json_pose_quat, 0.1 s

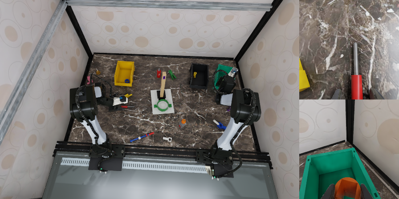R 491 -433 111, 84 -49 -25, -50 -87 1, 31. L 290 250 16, 11 -69 -72, -99 -8 -8, 37. Camera -156 48 978, 46 3 -89, 5 -100 0
{"right": {"position": [0.491, -0.433, 0.111], "rotation": [0.161, 0.765, -0.203, 0.590], "gripper": 0.031}, "left": {"position": [0.290, 0.250, 0.016], "rotation": [0.228, 0.671, -0.640, 0.298], "gripper": 0.037}}

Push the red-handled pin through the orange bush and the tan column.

{"right": {"position": [0.491, -0.433, 0.110], "rotation": [0.161, 0.765, -0.203, 0.589], "gripper": 0.000}, "left": {"rotation": [0.227, 0.671, -0.640, 0.298], "gripper": 0.033}}
